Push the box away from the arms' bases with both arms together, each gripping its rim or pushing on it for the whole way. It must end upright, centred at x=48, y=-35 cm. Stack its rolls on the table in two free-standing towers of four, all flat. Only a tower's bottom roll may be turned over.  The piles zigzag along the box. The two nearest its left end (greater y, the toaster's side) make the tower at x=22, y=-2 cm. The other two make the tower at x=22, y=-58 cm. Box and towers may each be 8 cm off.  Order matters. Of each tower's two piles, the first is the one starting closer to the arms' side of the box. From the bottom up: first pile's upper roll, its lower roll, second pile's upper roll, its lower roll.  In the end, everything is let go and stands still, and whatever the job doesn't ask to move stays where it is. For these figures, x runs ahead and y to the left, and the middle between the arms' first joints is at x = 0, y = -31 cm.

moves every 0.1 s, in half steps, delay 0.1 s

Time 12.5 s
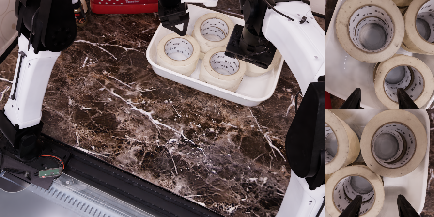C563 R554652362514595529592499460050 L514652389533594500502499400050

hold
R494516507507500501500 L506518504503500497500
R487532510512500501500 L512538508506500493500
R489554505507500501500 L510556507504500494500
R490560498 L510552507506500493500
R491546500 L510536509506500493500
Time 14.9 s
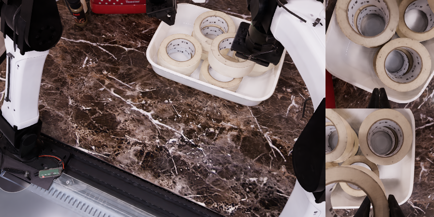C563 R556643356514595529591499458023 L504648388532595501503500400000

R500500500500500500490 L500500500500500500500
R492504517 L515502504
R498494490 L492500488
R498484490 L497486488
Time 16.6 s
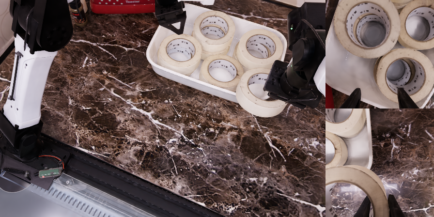C563 R570644330517595525589496455023 L512651389533594501502500400050

R514524457511492504490 L521500502502498495500
R518540442509492505490 L522500505503498492500
R512526459508494503490 L520500504503498492500
R510526465511492504490 L518512501502498495500
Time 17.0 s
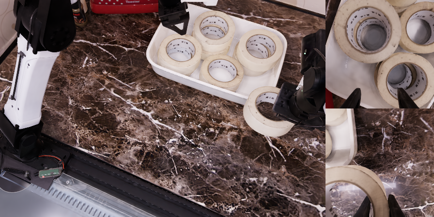C563 R574650320517596524589496455023 L514651390534594502502501400050

R513530466512492503490 L514524498
R517544449511492504490 L514530496500500496500
R513530461510492502490 L514522496
R511528466512490501490 L514528496
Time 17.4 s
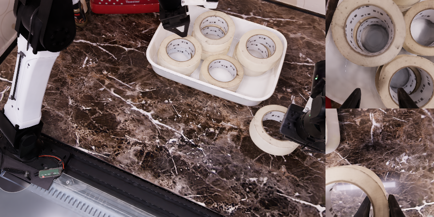C563 R579658310517596524589496454023 L514656390534594502502501400050

R514530467513490501490 L514530498
R516544453512490503490 L511540495
R512532464510492502490 L512528497
R507528473510490502490 L512524497500500496500
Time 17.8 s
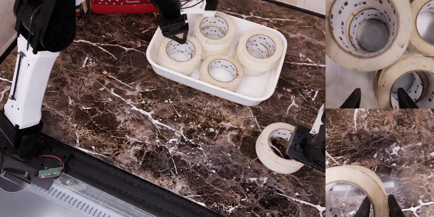C563 R582664303517595525588496453023 L514662390534594501502501400050

R509526476512488501490 L511524495
R503520483510488502490 L504528489497500499500
R497510493510490502490 L500526485495500502500
R489498509510488502490 L504508489496500500460
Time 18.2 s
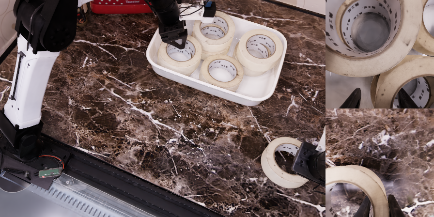C563 R585668297517595525589496454023 L514666389534594501502500400050

R488498512510490502490 L507506492497500499460
R488498508508492503490 L506506493497500499468
R488498508508494503490 L506506493497500499477
R487498506508494503490 L506506493498500501477
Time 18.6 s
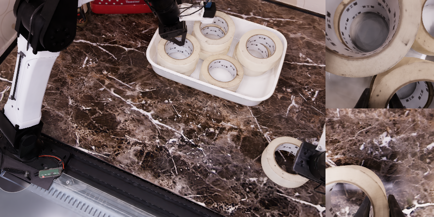C563 R585668298517595526589496455023 L514666389534594501502500400024

R487498506508494503490 L507506492497500499477
R487498506508494503490 L507506492
R487498506508494503490 L506506493
R487498506508494503490 L506506493
R489500505508494503490 L506506493
R491502504503496503490 L507506492
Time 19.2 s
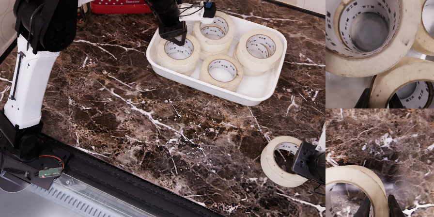C563 R585668298516595528590498456023 L514666389534594501502500400024

R495502502 L507506492
L498486486495500502490
L490464478490500507490
L486436478492500506490
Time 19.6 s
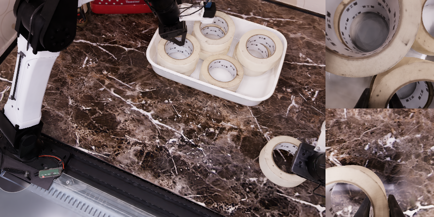C563 R584668298515594529590499457023 L513666388533594500502499400024

L488408483495500502490
L487396486
L489412485
L468418482501500497490
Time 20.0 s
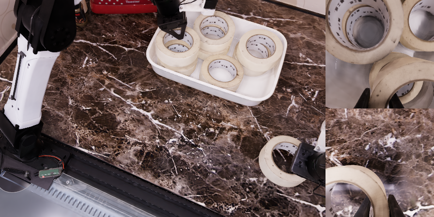C563 R584668298515594529590499457023 L513657388532595498502498400024

L444424477502500495490
L432420480505500491490
L422426482507500490490
L422444478507502490490
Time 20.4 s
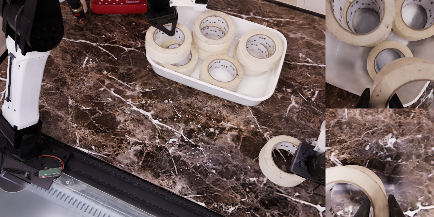C563 R584668298515594529590499457023 L503650386531595499504498400024

L419468471503504492490
L444474477502504490490
L448478482506504489490
L448482482507504486490
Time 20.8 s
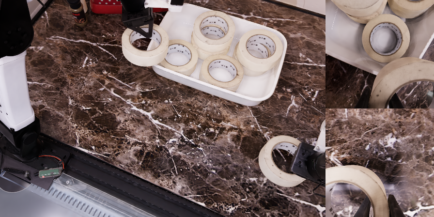C563 R584668298515594529590499457023 L491650382528596498504496400024

L435488477507504486490
L453480484507504486490
L457484486507506486490
L456492485507506486490
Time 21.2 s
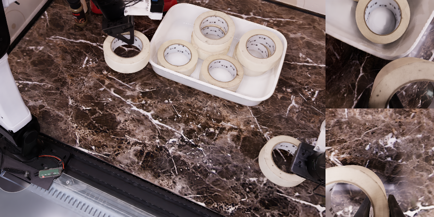C563 R584668298515594529590499457023 L479653379529596498504497400024

L439504477505506487490
L453496484506504489490
L459496486508506488490
L459502486508506488490
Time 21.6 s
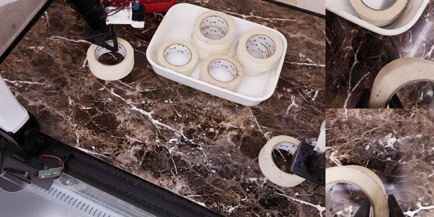C563 R584668298515594529590499457023 L468657377530595498505497400024

L443514480506506489490
L458506484506506489490
L464506488506506489490
L469506490508508488490
